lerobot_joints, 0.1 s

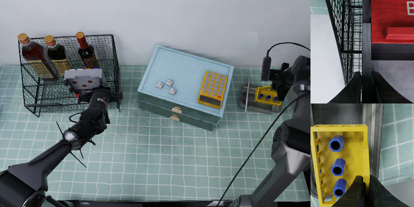R joints -24 119 -107 2 66 -100, 448 -475 146, 24 -9 -97, 94 -22 26, 5. L joints -30 89 -55 67 28 92, 410 176 198, 82 5 -57, -7 100 0, 8. Camera -1 1 937, 43 -1 -90, 0 -100 1
{"right_j1.pos": -24.3, "right_j2.pos": 119.0, "right_j3.pos": -106.9, "right_j4.pos": 2.3, "right_j5.pos": 66.3, "right_j6.pos": -100.3, "right_grip.pos": 5, "left_j1.pos": -30.1, "left_j2.pos": 89.3, "left_j3.pos": -55.0, "left_j4.pos": 67.2, "left_j5.pos": 28.2, "left_j6.pos": 92.0, "left_grip.pos": 8}

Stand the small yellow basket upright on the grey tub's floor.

{"right_j1.pos": -24.3, "right_j2.pos": 119.2, "right_j3.pos": -108.2, "right_j4.pos": 2.6, "right_j5.pos": 67.0, "right_j6.pos": -99.0, "right_grip.pos": 0, "left_j1.pos": -29.9, "left_j2.pos": 91.3, "left_j3.pos": -52.8, "left_j4.pos": 74.0, "left_j5.pos": 27.2, "left_j6.pos": 83.7, "left_grip.pos": 0}
